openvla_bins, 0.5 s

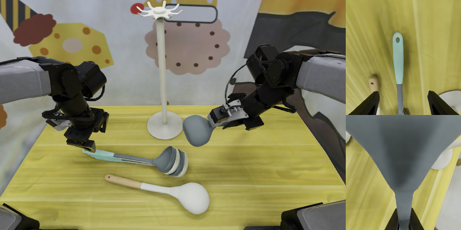R 154 28 527, -44 50 75, -35 -86 36, 13. L -232 74 543, 3 64 77, 18 -76 63, 70. Camera 552, 0 -67 -75

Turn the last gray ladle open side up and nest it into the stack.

81 135 103 136 84 147 0 132 114 117 151 165 110 195
